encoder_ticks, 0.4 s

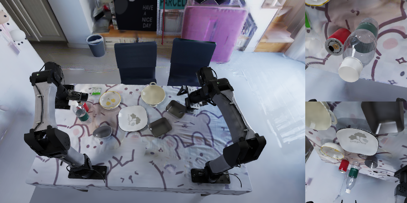R joints 16 87 95 -75 -30 102, 290 -155 286, 19 58 -79, -95 -8 -28, 91. L joints 16 90 103 -88 -1 104, 294 420 273, 23 10 -97, -97 -2 -23, 79. Camera -174 -30 963, 57 2 -82, 3 -100 0
2229,3033,3131,1195,1709,3208,91,2229,3068,3224,1042,2034,3231,79

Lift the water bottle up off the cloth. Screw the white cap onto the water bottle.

2229,3033,3131,1195,1709,3208,92,2231,2997,3171,1082,2036,3232,80
